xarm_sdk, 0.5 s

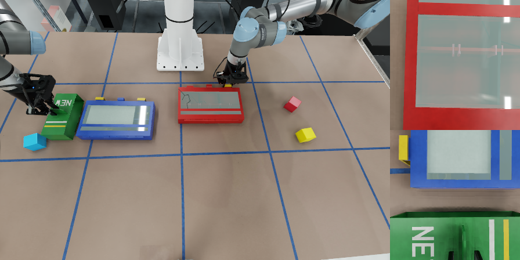R 414 -530 93, 0 0 -100, 100 -2 0, 28. L 259 233 42, -2 0 -100, -2 -100 0, 37. Camera 803 7 704, -41 7 -91, 5 100 5
right.set_servo_cartesian([414.4, -529.8, 92.7, -179.7, 0.3, 88.7])
right.set_gripper_position(273)
left.set_servo_cartesian([259.2, 233.5, 41.9, -179.9, 1.0, -1.0])
left.set_gripper_position(356)

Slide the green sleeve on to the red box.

right.set_servo_cartesian([414.4, -528.3, 83.2, -179.7, 0.2, 88.8])
right.set_gripper_position(245)
left.set_servo_cartesian([259.1, 233.5, 41.9, -179.9, 1.0, -1.0])
left.set_gripper_position(2)
